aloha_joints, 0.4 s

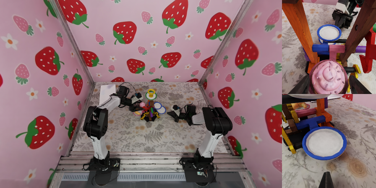R joints 0 110 36 31 -56 -39, 361 -171 32, 42 82 -38, 89 -45 2, 0. L joints -15 109 77 -31 55 55, 374 64 138, 4 -86 -50, -100 -8 5, 66. Camera -118 62 886, 63 0 -78, -1 -100 -1
[-0.255, 1.902, 1.352, -0.545, 0.968, 0.955, 0.69, -0.005, 1.925, 0.636, 0.543, -0.983, -0.680, 0.00]

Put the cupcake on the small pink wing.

[-0.103, 1.778, 1.369, -0.870, 1.033, 1.212, 0.69, -0.005, 1.925, 0.636, 0.543, -0.983, -0.680, 0.00]
